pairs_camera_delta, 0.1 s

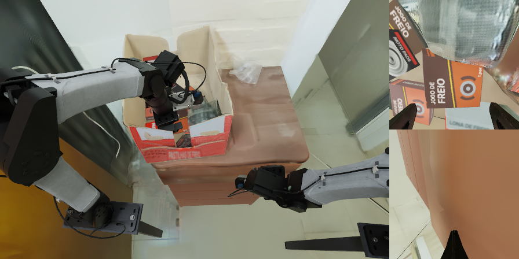R 244 152 729, 6 -10 99, -9 -99 -10, 0. L -75 -37 685, 15 32 94, 27 90 -35, 92. Camera 649, -4 -48 -87

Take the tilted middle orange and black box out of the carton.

R: position x=-10 y=-19 z=-2 rotation rx=+2.5 ry=-1.5 rz=+1.4 grip=+1 | L: position x=+2 y=+3 z=+8 rotation rx=+0.6 ry=+0.2 rz=+0.3 grip=+1
